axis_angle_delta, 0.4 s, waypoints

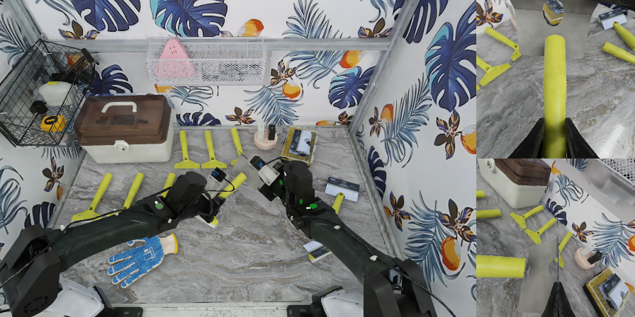R 367 -137 208, 81 48 -35, 59 -68 43, 1. L 301 -12 153, 55 -54 -64, -70 -72 0, 23. Camera -128 -61 883, 62 -1 -78, -1 -100 0

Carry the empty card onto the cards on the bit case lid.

right position: 8.9 -7.5 -1.2; rotation: 0.28 0.10 -0.96 27.5; gripper: 0.0
left position: 4.6 6.0 -6.5; rotation: 0.05 0.08 0.99 19.6; gripper: 0.0
